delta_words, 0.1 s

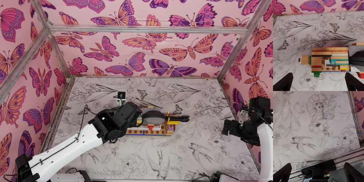R 452 672 299, 8 98 18, 93 0 -38, 93. L -61 631 387, -3 66 75, 100 7 -2, 93. Camera 879, 1 77 64, 100 -1 0

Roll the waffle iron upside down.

R right 0 tipaway 0 open 1 L right 13 down 16 away 9 tipnear 18 cw 1 open 1
